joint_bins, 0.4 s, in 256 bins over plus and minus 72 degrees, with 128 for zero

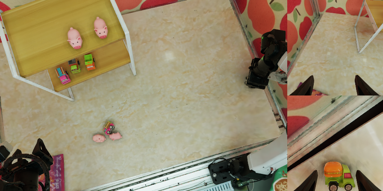R joints -26 118 81 -56 14 99, 311 -500 27, -14 -20 -97, -82 58 0, 67. L joints 10 46 33 -22 1 0, 278 352 182, 81 14 -57, 18 -98 0, 70. Camera 235 -2 769, 18 -5 -98, -27 -96 0

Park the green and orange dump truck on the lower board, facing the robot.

128 128 128 128 128 128 184 128 128 128 128 128 128 188
